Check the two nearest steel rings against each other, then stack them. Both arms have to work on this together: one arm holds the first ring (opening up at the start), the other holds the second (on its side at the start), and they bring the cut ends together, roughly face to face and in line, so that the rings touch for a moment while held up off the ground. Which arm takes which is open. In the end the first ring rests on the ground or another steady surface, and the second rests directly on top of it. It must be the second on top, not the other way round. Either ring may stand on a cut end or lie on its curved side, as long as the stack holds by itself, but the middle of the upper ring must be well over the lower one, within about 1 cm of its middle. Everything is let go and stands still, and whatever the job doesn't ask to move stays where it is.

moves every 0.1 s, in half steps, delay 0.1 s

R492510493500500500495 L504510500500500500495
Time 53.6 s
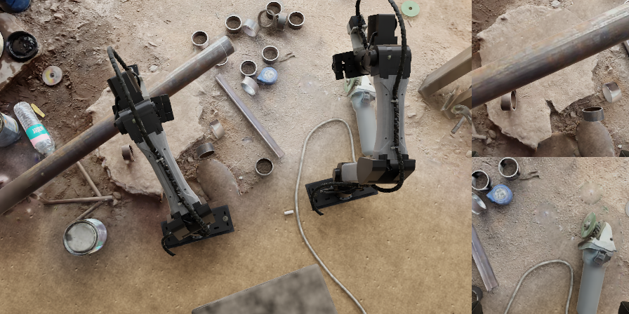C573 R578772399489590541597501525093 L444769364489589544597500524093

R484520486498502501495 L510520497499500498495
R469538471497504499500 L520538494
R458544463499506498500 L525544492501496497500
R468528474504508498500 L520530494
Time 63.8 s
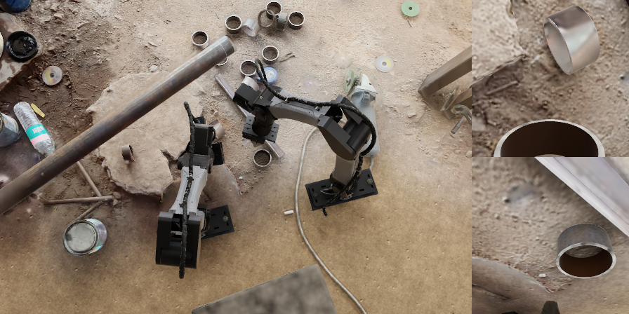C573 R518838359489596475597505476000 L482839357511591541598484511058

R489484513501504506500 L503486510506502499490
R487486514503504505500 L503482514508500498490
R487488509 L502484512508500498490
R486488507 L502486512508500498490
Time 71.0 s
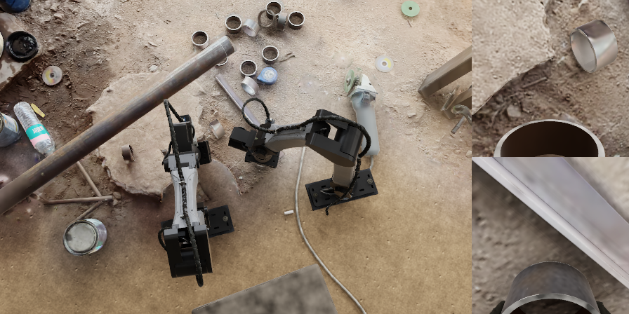C573 R524855355504600507598498479058 L473830355511590542598483511058

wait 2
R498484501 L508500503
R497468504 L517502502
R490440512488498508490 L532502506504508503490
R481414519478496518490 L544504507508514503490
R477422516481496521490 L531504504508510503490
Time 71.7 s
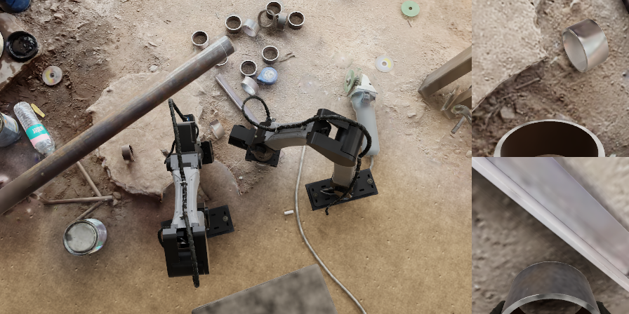C573 R524852356504600505598497479058 L476829356512590543598483507058

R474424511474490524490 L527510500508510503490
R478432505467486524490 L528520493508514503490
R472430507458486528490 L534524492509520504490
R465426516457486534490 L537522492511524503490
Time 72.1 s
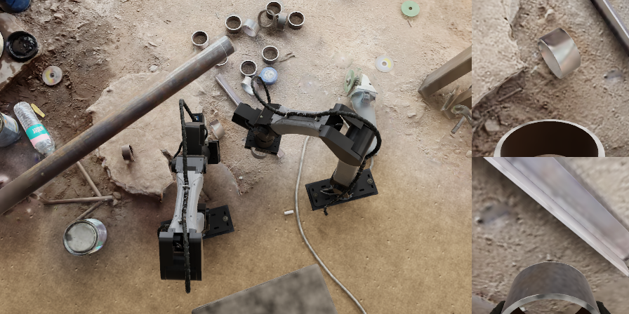C573 R521843361494600492598504479058 L481828357515587548599484498058

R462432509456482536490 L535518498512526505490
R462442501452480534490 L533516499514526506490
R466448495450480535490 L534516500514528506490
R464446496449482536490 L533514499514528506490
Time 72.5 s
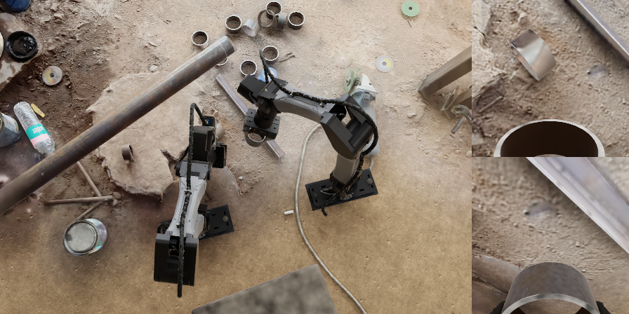C573 R517835367480594474597515480058 L487830357520584551598486484058

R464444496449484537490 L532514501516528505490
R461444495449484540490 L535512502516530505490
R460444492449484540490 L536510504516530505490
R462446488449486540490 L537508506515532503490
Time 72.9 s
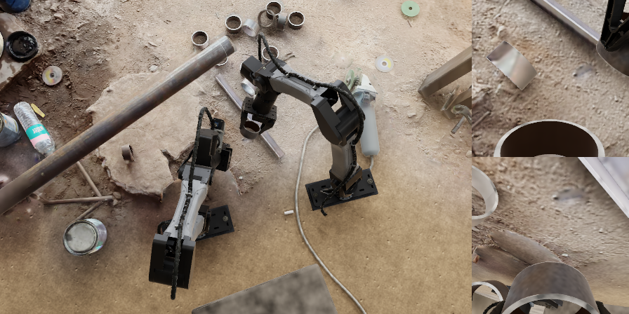C573 R512831371469583454595525481058 L491830357525580554595491470058

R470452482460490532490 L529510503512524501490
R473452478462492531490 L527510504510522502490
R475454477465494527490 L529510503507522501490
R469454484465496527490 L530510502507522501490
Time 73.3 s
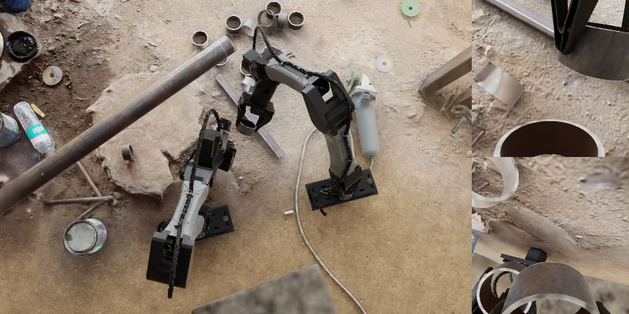C573 R509829372463570439593533482058 L494829359529577557591495460058

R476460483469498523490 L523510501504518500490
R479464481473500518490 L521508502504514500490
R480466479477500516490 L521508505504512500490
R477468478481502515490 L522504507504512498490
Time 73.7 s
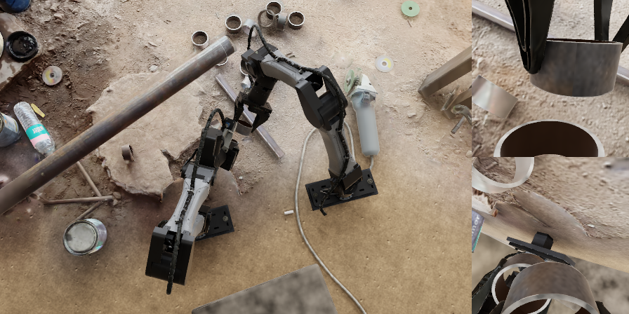C573 R507828371460561431591538481058 L497829360532576557589497454058

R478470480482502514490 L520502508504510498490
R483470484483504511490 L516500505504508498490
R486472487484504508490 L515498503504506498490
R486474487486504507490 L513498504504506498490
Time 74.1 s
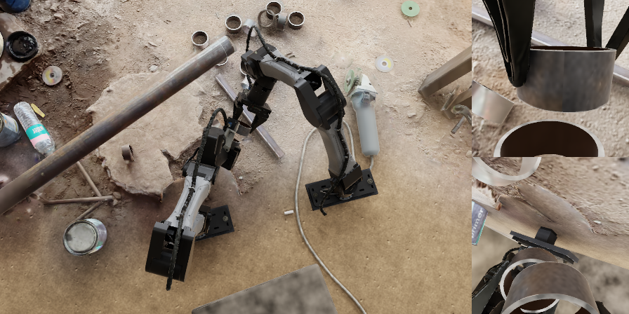C573 R506827371458558430589540480058 L498830360533576556587498451058

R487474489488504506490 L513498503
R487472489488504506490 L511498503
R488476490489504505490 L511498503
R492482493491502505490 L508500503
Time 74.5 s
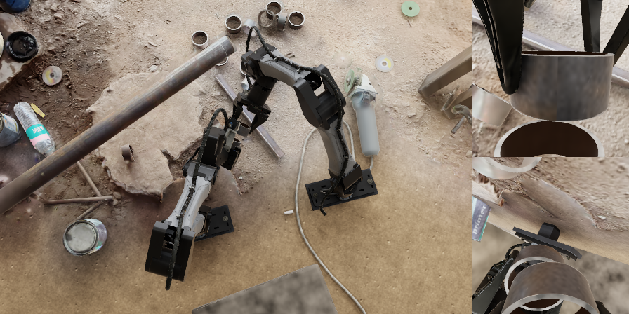C573 R505826370457555428589541478058 L498830361534575556587498450058

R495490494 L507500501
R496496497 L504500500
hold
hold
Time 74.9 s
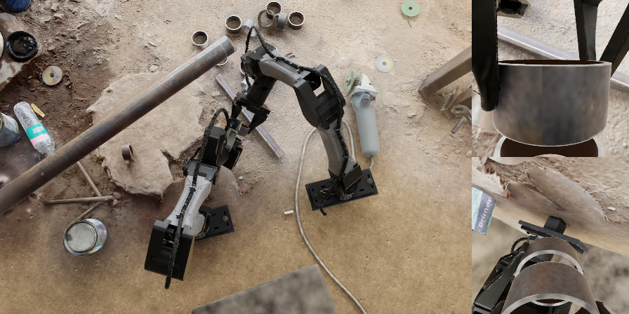C573 R504824369455551427588542476058 L499829361535574557586498449058

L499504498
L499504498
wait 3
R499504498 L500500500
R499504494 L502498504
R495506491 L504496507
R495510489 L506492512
